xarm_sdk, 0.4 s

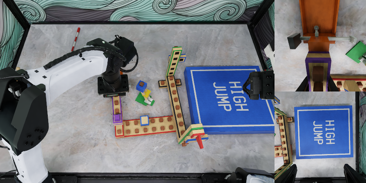R 244 -330 256, 42 0 -91, -1 -100 0, 82. L 307 87 77, -2 -1 -100, 12 -99 0, 31. Camera -3 7 717, 45 0 -89, 0 -100 0
right.set_servo_cartesian([244.1, -329.6, 255.7, 180.0, -24.7, -0.5])
right.set_gripper_position(739)
left.set_servo_cartesian([307.1, 87.5, 76.8, 179.8, 1.1, 6.6])
left.set_gripper_position(279)

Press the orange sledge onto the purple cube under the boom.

right.set_servo_cartesian([244.1, -329.6, 255.8, 180.0, -24.8, -0.5])
right.set_gripper_position(743)
left.set_servo_cartesian([309.0, 87.4, 73.7, 179.9, 0.7, 6.4])
left.set_gripper_position(164)
